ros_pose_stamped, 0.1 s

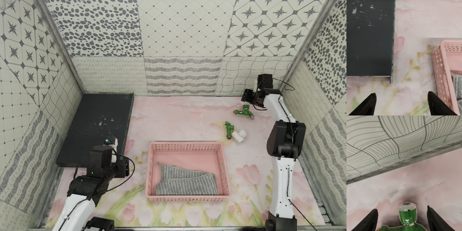R 648 -368 83, 64 -3 -77, -26 -95 -18, 67. L 249 274 146, 68 -7 -73, -1 -100 8, 69. Camera -117 65 886, 63 -1 -78, -1 -100 1
right_pose: {position: {x: 0.6480, y: -0.3680, z: 0.0825}, orientation: {x: -0.928, y: 0.156, z: -0.335, w: 0.041}}
right_gripper: {position: 0.0665}
left_pose: {position: {x: 0.2490, y: 0.2741, z: 0.1463}, orientation: {x: 0.929, y: 0.008, z: 0.367, w: 0.039}}
left_gripper: {position: 0.0695}

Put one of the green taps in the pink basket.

right_pose: {position: {x: 0.6489, y: -0.3667, z: 0.0692}, orientation: {x: -0.930, y: 0.156, z: -0.329, w: 0.052}}
right_gripper: {position: 0.0673}
left_pose: {position: {x: 0.2492, y: 0.2741, z: 0.1464}, orientation: {x: 0.929, y: 0.008, z: 0.367, w: 0.038}}
left_gripper: {position: 0.0705}
